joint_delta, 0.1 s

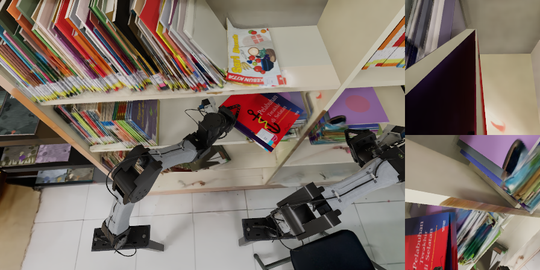R joints -68 79 78 -60 -49 6, 232 -515 271, 82 -1 -57, -50 -50 -71, 43. L joints -50 122 81 36 -7 -87, 418 -184 200, 73 -68 -9, 3 -10 99, 3. Camera -90 -32 962, 46 -1 -89, -6 -100 -2

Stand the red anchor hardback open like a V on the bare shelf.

R500500500500500500499 L506428421580629547497
